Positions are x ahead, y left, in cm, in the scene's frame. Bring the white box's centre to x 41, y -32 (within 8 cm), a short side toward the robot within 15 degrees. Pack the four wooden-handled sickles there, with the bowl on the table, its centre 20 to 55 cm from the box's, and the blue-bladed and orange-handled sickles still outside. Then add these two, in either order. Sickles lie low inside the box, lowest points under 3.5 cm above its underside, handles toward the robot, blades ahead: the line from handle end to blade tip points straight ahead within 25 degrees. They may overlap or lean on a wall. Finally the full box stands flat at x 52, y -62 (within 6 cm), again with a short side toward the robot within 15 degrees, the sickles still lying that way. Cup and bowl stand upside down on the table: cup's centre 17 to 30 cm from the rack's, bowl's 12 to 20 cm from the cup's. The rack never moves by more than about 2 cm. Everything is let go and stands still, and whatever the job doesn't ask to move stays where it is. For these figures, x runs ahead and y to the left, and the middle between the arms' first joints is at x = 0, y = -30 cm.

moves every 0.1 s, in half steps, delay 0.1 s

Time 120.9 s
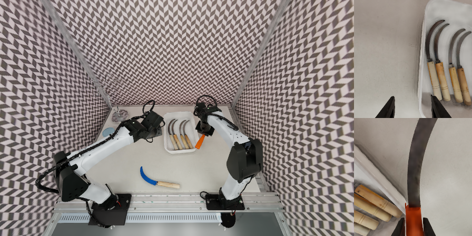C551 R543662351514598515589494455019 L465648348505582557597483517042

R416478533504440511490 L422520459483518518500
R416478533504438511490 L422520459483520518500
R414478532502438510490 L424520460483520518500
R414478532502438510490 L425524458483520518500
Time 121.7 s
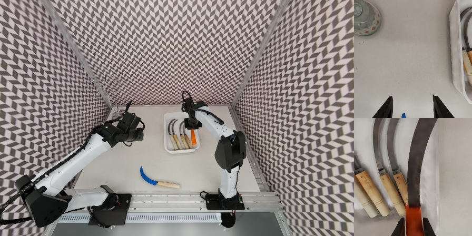C551 R524661360504598518599495510019 L442645340501585553600494507046

R440478514500460509490 L475528473484514510500
R438478515501460512490 L473528476483512508500
R446490508501468512490 L475524477486510507500
R458498500499476511490 L481524480486508507500
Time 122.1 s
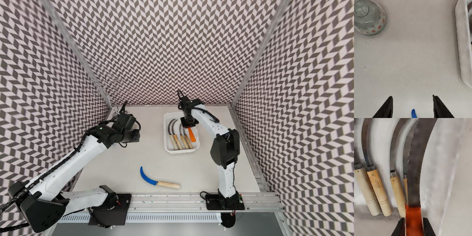C551 R519661363501598519597494526019 L438645338501586552600497503046

R464502501500484509490 L485526480487508505500
R466504502502486510490 L486526482487506505500
R465506504501488512490 L486526482487506505500
R465506504503490512490 L486524482488506503500
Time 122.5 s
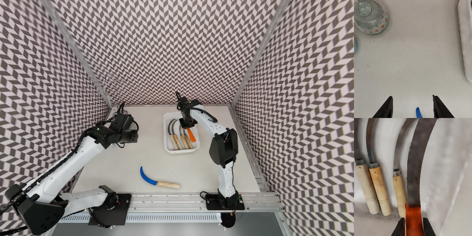C551 R518663363501598517595494531019 L437645337500586551600499501046

R465508504503490512490 L486524482488506503500
R468506503501492512490 L490524484488504503500
R469500501501492512490 L494524484488504503500
R471494502503494512490 L498526486488504503500
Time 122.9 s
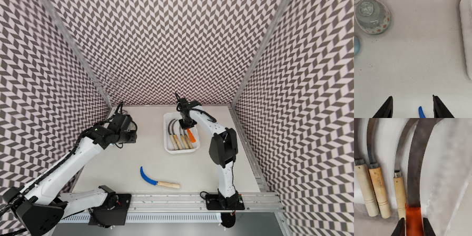C551 R517665363500599517594494533019 L435645337500586551600500501046

R471492502503496512490 L497524488488504503500
R471492500502496510490 L497524488488504501500
R471490500502496510490 L497524488488504501500
R471490500502496510490 L497524488488504501500
